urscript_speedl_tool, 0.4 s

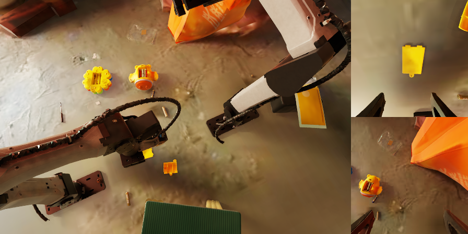R 43 397 467, -19 88 43, 91 -1 42, 93. L -145 640 101, -4 100 -1, 32 0 -95, 63. Camera 701, -1 94 33, 100 1 0

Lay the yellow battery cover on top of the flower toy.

speedl(in_tool([0.000, 0.000, 0.000, 0.00, 0.00, 0.00]), a=5) # right
rq_move(0) # right
speedl(in_tool([0.013, 0.010, 0.045, -0.01, 0.01, 0.04]), a=5) # left
rq_move(82) # left
